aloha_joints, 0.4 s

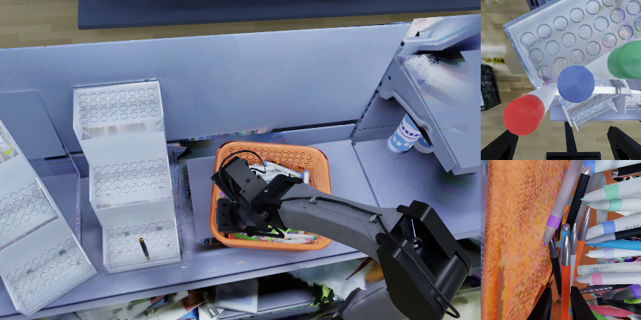R joints 36 87 51 -33 4 41, 264 -122 61, 31 16 -94, -7 -98 -19, 21. L joints 13 77 98 -85 7 12, 270 357 302, 43 -1 -90, -1 -100 1, 92. Camera -75 7 893, 49 -18 -85, -20 -97 9
[0.224, 1.342, 1.704, -1.487, 0.120, 0.207, 1.00, 0.633, 1.527, 0.897, -0.580, 0.063, 0.723, 0.23]

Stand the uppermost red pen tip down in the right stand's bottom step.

[0.224, 1.342, 1.704, -1.487, 0.120, 0.207, 1.00, 0.633, 1.563, 0.893, -0.578, 0.063, 0.729, 0.22]
